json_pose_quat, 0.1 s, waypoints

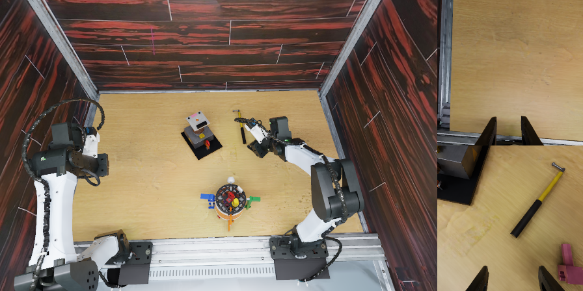R 398 -180 80, 52 42 -75, 67 -74 5, 49. L 228 343 230, 38 3 -93, 8 -100 0, 27. Camera -108 -8 936, 50 -3 -86, -3 -100 1
{"right": {"position": [0.398, -0.180, 0.080], "rotation": [0.105, -0.869, -0.345, -0.339], "gripper": 0.049}, "left": {"position": [0.228, 0.343, 0.230], "rotation": [0.006, -0.981, -0.040, -0.192], "gripper": 0.027}}

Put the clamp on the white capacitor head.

{"right": {"position": [0.417, -0.203, 0.081], "rotation": [0.125, -0.838, -0.373, -0.378], "gripper": 0.050}, "left": {"rotation": [0.008, -0.981, -0.037, -0.193]}}
